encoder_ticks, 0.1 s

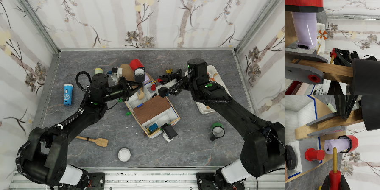R joints 21 96 72 -9 -32 -90, 414 -53 191, 44 74 -51, 57 21 80, 16. L joints -20 93 50 31 44 -82, 377 47 207, 42 -89 -18, 7 -16 98, 0. Camera 2 36 858, 45 0 -89, 0 -100 0
2286,3139,2870,1942,1680,1029,16,1825,3109,2620,2399,2552,1114,0

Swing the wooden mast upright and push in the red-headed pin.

2275,3193,2903,1993,1623,971,0,1825,3109,2620,2399,2552,1115,0
